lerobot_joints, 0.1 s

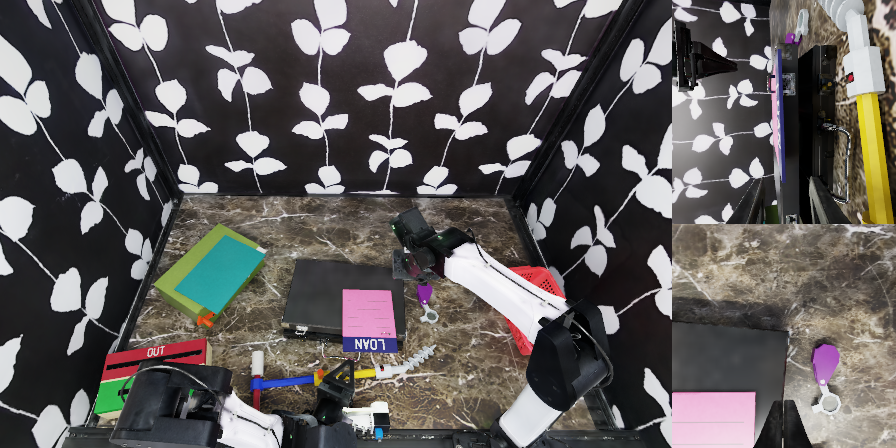R joints 32 98 81 -51 13 29, 359 -133 152, 43 0 -90, -1 -100 -1, 0. L joints -93 90 19 39 -65 57, 137 17 97, 88 -40 -24, -24 4 -97, 33. Camera -114 51 893, 64 -1 -77, 0 -100 1
{"right_j1.pos": 32.2, "right_j2.pos": 97.8, "right_j3.pos": 81.2, "right_j4.pos": -50.9, "right_j5.pos": 13.0, "right_j6.pos": 28.8, "right_grip.pos": 0, "left_j1.pos": -93.5, "left_j2.pos": 90.4, "left_j3.pos": 19.5, "left_j4.pos": 39.2, "left_j5.pos": -65.5, "left_j6.pos": 57.4, "left_grip.pos": 36}

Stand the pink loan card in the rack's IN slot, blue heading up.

{"right_j1.pos": 32.2, "right_j2.pos": 97.8, "right_j3.pos": 81.2, "right_j4.pos": -50.9, "right_j5.pos": 13.0, "right_j6.pos": 28.8, "right_grip.pos": 0, "left_j1.pos": -91.4, "left_j2.pos": 100.1, "left_j3.pos": 21.9, "left_j4.pos": 62.5, "left_j5.pos": -63.2, "left_j6.pos": 70.6, "left_grip.pos": 37}
